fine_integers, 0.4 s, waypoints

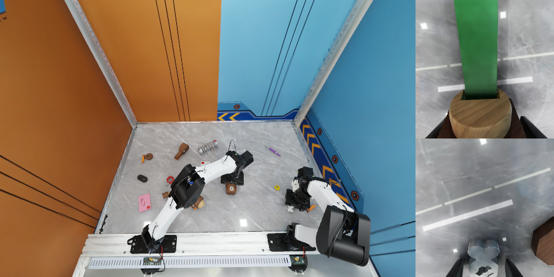R 159 -354 14, -1 0 -100, -34 -94 0, 43. L 278 -65 22, 4 -2 -100, -13 -99 2, 68. Camera -113 53 892, 63 0 -78, -1 -100 -2
15898,-35444,1380,30948,-5385,-170,4315,27769,-6523,2236,31150,-1964,671,6803

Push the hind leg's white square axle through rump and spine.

16073,-35389,2131,30988,-5331,-127,0,27900,-6544,2742,31171,-1989,751,6838
